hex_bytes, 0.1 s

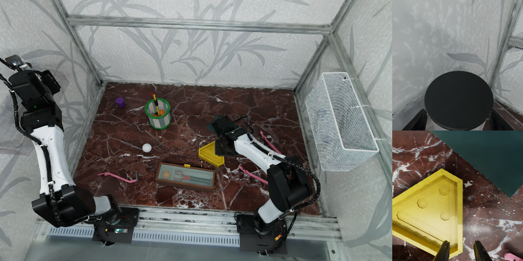R 132 897 428, 0 96 27, 100 0 -2, 23. L -545 537 527, -60 17 78, 80 0 60, 66. Camera 972, 0 86 51, 100 0 0

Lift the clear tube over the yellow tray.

800800800800800800B18800800800800800800515
